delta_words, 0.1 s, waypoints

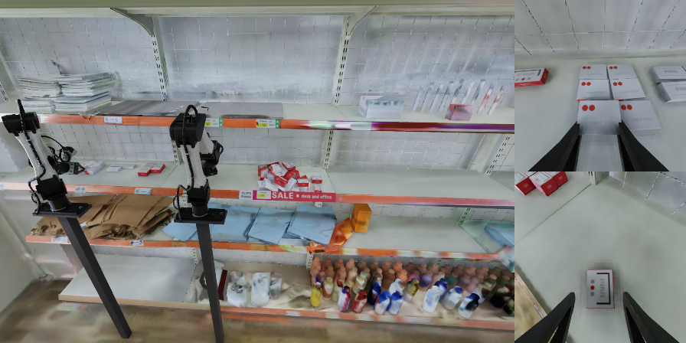R -293 625 1070, -45 75 49, 78 6 62, 64. L -1007 631 1157, 9 54 84, 100 -1 -10, 44. Camera 666, 0 49 87, 100 0 0

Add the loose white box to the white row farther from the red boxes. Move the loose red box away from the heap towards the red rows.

R right 20 up 34 near 5 tipaway 2 ccw 1 tipleft 1 open 1 L left 7 down 9 away 1 tipnear 2 ccw 1 close 44
